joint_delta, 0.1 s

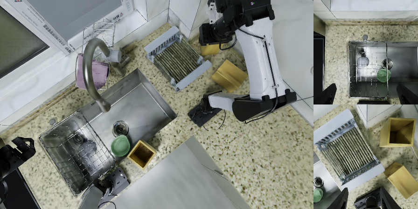R joints -21 71 87 -88 2 9, 212 -397 279, 29 -14 -95, -50 -87 -3, 51. L joints 13 76 97 -85 6 12, 270 357 317, 45 1 -89, 0 -100 -1, 95. Camera 39 -16 822, 16 -12 -98, -61 -79 0

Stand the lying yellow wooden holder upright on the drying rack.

R447476463473518580499
